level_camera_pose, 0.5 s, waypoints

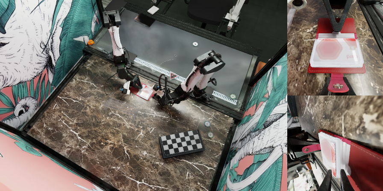R -29 1121 634, 69 61 -39, -51 79 34, 16. L 70 1137 573, -70 58 41, 50 -1 87, 21. Camera 1150, 0 89 45, 100 1 0
R493780408569561461449579534016 L517784393430558541550499587021

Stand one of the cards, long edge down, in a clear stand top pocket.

R493779408570559459450581531016 L517784393430558541550499587015
